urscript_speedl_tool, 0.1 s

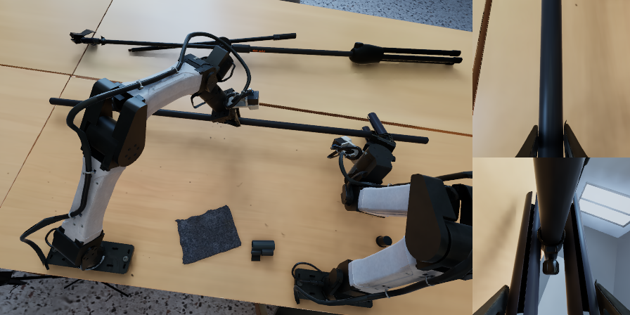R 481 618 331, 68 26 68, -4 -92 39, 83. L 57 658 431, 59 81 -8, -10 -3 -99, 23. Camera 716, 7 91 42, 100 -8 0

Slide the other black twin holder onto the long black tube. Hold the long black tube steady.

speedl(in_tool([-0.005, 0.013, -0.005, -0.06, -0.01, 0.05]), a=5) # right
rq_move(0) # right
speedl(in_tool([0.000, 0.000, 0.000, 0.00, 0.00, 0.00]), a=5) # left
rq_move(255) # left
